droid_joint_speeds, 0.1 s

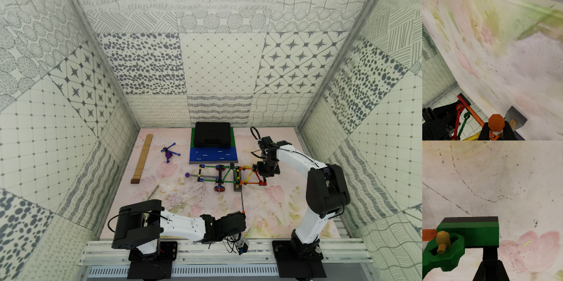R joints 15 103 75 -60 0 18, 323 -223 79, 2 0 -100, -5 -100 0, 10. L joints -82 93 41 10 -23 97, 120 -82 82, 47 -62 -63, 0 71 -70, 13. Camera -99 53 877, 64 0 -77, -1 -100 -1

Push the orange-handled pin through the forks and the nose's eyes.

[0.00, 0.00, 0.00, 0.00, 0.00, 0.00, 1.00, 0.00, 0.00, 0.00, 0.00, 0.00, 0.00, 1.00]
